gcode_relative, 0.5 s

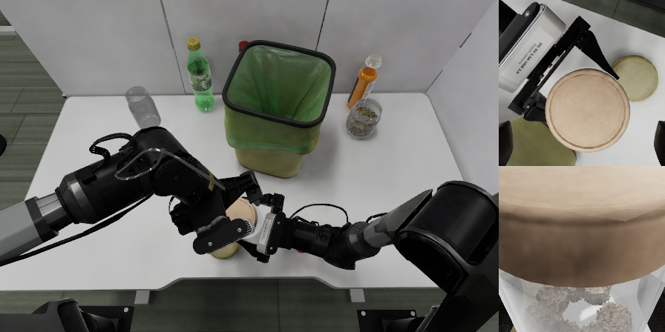R 226 21 100, 36 88 -31, 91 -26 31, 83. L 194 41 225, 9 -28 -96, -34 89 -29, 99. Camera 0 -3 722, 50 2 -86, 1 -100 -1

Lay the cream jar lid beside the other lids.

T1 G91 G1 X0.0 Y0.0 Z0.0 A0.0 B0.0 C0.0 S42.2
T2 G91 G1 X2.6 Y-4.7 Z-23.0 A1.1 B1.1 C-0.5 S99.4
